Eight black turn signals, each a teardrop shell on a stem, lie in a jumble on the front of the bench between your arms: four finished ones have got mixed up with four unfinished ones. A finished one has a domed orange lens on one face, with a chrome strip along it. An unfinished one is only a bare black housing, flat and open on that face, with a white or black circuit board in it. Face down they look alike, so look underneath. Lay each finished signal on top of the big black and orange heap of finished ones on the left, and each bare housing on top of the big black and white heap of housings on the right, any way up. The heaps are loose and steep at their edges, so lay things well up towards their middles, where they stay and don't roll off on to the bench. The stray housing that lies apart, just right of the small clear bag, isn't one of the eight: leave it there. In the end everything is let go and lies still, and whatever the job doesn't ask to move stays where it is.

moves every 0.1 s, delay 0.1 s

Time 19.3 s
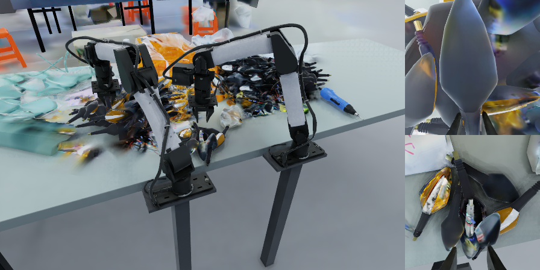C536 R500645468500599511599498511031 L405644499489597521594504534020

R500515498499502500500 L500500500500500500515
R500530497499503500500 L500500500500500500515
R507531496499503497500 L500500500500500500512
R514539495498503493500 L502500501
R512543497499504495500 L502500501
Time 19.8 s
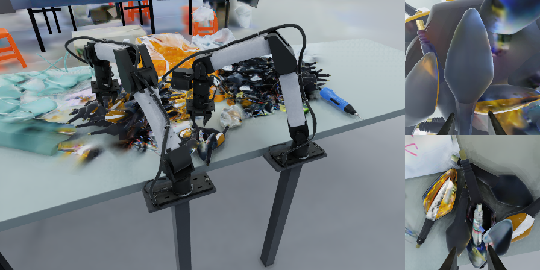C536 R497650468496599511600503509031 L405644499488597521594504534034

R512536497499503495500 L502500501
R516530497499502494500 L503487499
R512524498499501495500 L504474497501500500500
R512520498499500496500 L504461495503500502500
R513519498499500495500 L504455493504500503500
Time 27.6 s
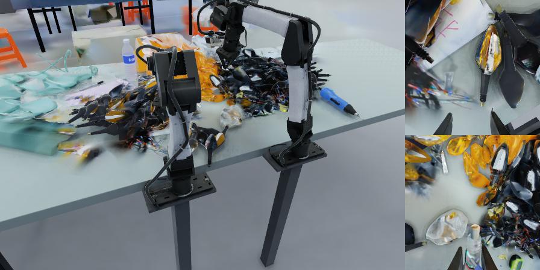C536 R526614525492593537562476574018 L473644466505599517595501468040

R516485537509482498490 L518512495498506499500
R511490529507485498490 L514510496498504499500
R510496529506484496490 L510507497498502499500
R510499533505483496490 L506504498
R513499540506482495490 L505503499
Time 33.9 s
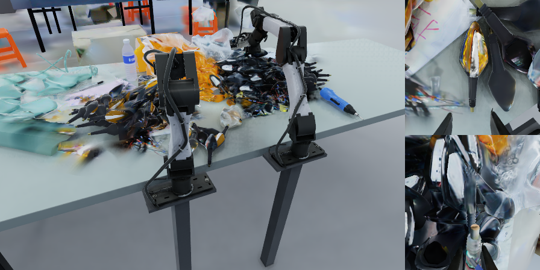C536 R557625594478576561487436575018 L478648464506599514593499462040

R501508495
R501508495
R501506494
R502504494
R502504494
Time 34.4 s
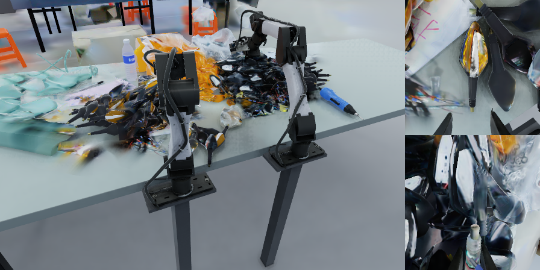C536 R556630594479577561487436576018 L478648464506599514593499462040

R500500500500500500490
hold
hold
hold
hold
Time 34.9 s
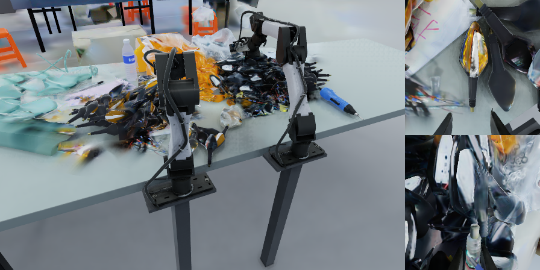C536 R556630595478576561487436575018 L478648464506599514593499462040

R500500500500500500517 L500515498501501500500
R500500500500500500517 L501530496
R500500499500500500513 L501530491
R501501500500502501505 L501532491497502500500
L501535496
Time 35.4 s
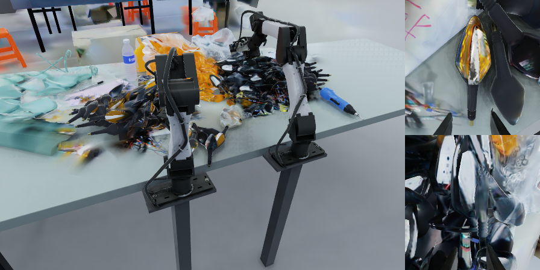C536 R556630594478576561485436575029 L478656464506598516593500462040

L501532494498502500500
R503490494 L501524493497502499500
R506479487 L500518496
R509467479 L500514498
R512456472501503501500 L500511496
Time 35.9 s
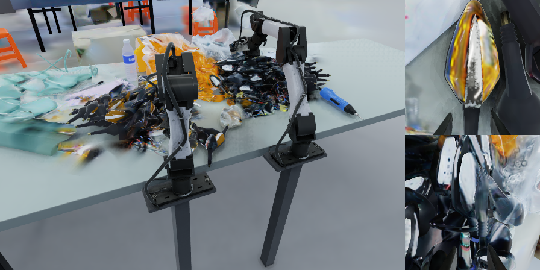C536 R556629594477577560484436575032 L478667463507599515592500461040

R513449470502503501500 L499508497
R513451466503502501500 L499505497
R514458463502502501500 L499503497
R514466462 L499502497
R511475469 L499502498
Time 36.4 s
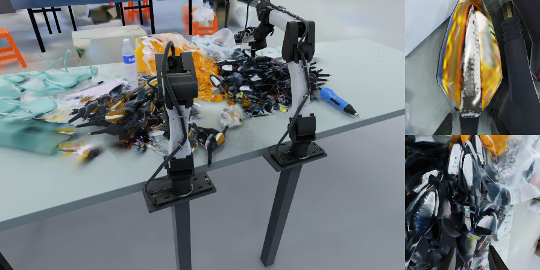C536 R561615583478577561486436576034 L478669463507599515592499461040

R509480472 L499501498500501500461
R507485473 L499500499500501500461
R507487474 L499499499500501500481
R507485476 L499498500500501501481
R506486478 L499498500500501501481
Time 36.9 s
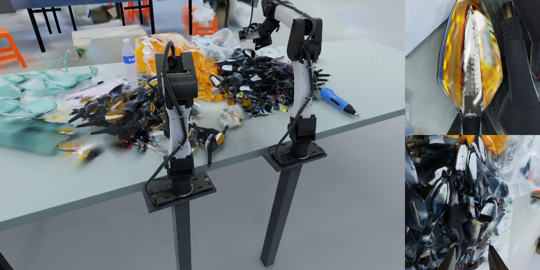C536 R564609576479577561487436576034 L479669463507599515592499461020

R505488480 L498498500
R505490481 L498497501
R505491481 L498497501
R505490481 L498496501
R504490482 L498496502
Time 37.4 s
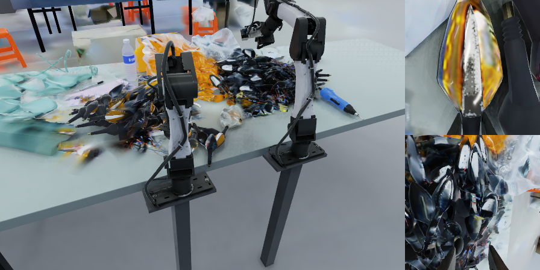C536 R566607573479576561487436576034 L479669463507599515592499461020

R503491484 L498496502
R502493486 L498496502
R502495488 L498496502
R502496488 L498496502
R502495488 L498496502
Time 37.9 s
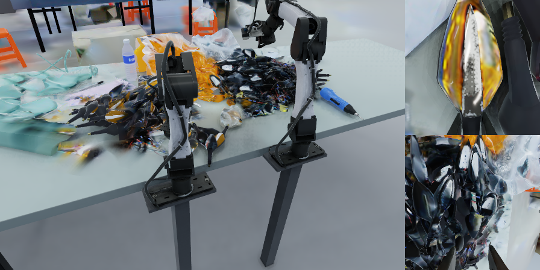C536 R566606571478576561487436576034 L479669463507599515592499461020

R502495488 L498496503
R502495488 L498497504
R502495488 L498497504
R502495488 L498497504
R502495488 L498497504
R502495488 L498497504
R502495488 L498497503
R501494491 L499498502
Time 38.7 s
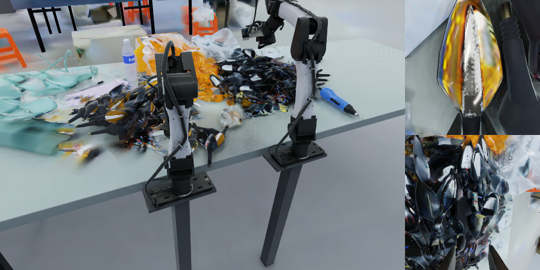C536 R566606570479577561487436576034 L478668463507599515592499460020

R501495495
R500500498
R500503499
R500504500
R500503500
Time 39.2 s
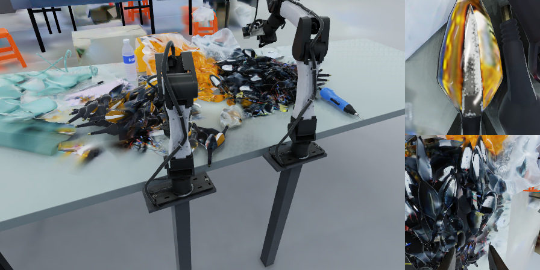C536 R566604569478576562487435575034 L478668463507599515592499460020

R500502500
R500503500
R500502500
R500503500
R500502500
R500503500
R500502500
R500502500
hold
L499487501
L498473502
R495504490498503502506 L497461508502498500490
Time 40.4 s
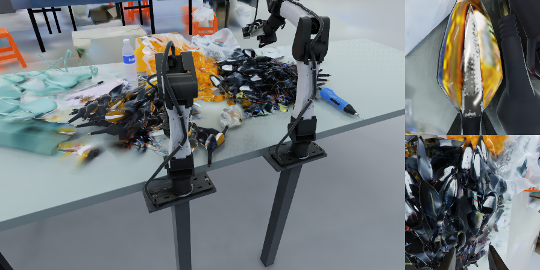C536 R566604568478576561487436575034 L478666462507599512592498460020

R490506481496506505506 L496456511504497500490
R487504474495509507500 L495456511503495500490
R488499482497509506500 L496470507503495500490
R487499480496510506500 L492472510503492500490
R487504476494513507500 L488469510501488500490
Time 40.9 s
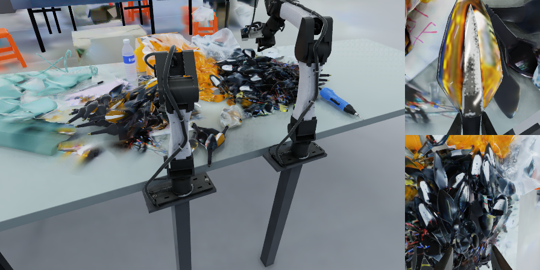C536 R564606561477578558494439579039 L478650466507599514592499461020

R484508470492514508500 L485463514501485500490
R487504477495512506500 L485474514501486501490
R488503478495513506500 L481481515500486500490
R488506475494514506500 L476483516498485500490
R485508470493516507500 L470479522499483500490
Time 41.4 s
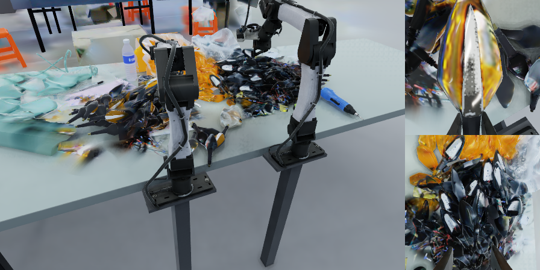C536 R558608550478581555508446584039 L473636471504599516596500473020

R489505478495514506500 L477485517499486500490
R490504479495514506500 L475490518499486500490
R489506476493515506500 L472492520499486499490
R485508470492516507500 L465491526500484500490
R488505479495514506500 L473495519499487499490
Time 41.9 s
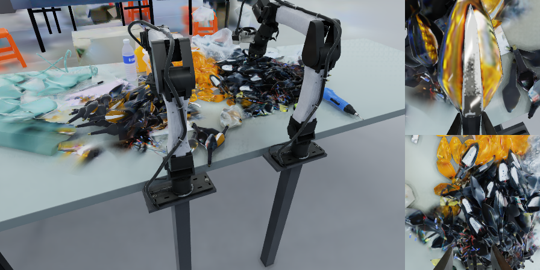C536 R552610538478584550523455586039 L464628480501598517599501489020

R490505479495515505500 L473498519499487499490
R489508476494516505500 L470499522499486499490
R486510471493517506500 L464500527499484499490
R490506479495515505500 L471503520499486499490
R491506480495515505500 L471506520499486499490
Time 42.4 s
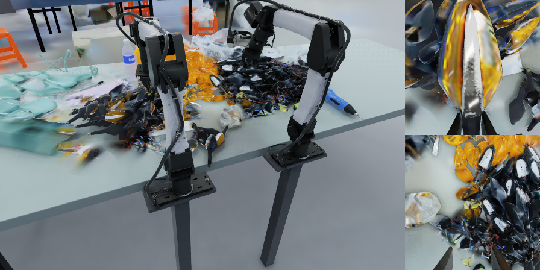C536 R546612526479586545538465585039 L453625491499598518600500503020

R489508477495516505500 L469507522499485499490
R486511471494517505500 L464509527500483500490
R490507479495515504500 L471511519499486499490
R490508479495517504500 L472516517499486499490
R488510476494518504500 L470520519499485499490
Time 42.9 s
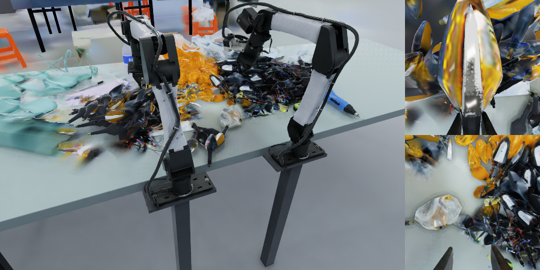C536 R541615516479589541552474582039 L443626501496598519598500518020

R486512471494518505500 L467524522499484499490
R485512470494520506500 L471527517499487499490
R485513468493522506500 L477527512499490499490
R486512471494521505500 L481522509500493500490
R486514471494522505500 L485515506500495500490
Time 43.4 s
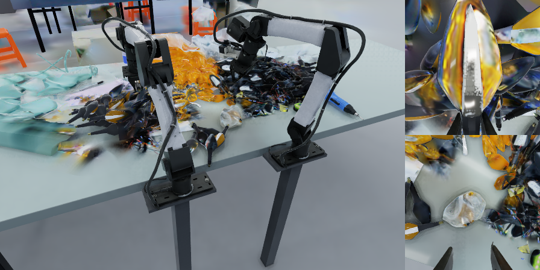C536 R534619502480592535566486574039 L435633509495598518596499529020

R485514470494523505500 L488511502499496500490
R487513472494522504500 L489508501499496500490
R486514472494523504500 L490507500499496500490
R485517471494523504500 L490509499499496500490
R486519473494522503500 L491510498498496500490
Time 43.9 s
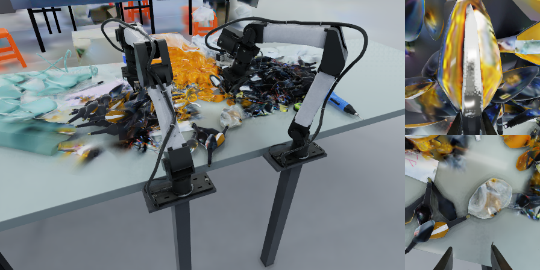C536 R527624488481594530580497560039 L434634510494598519595499530020

R486521473494523502500 L491510498498497500490
R484523472493523501500 L491510498498497499490
R484523474494522501500 L491510498498497499490
R483524474494522501500 L492510498499497499490
R481525472494523502500 L492510497498497499490
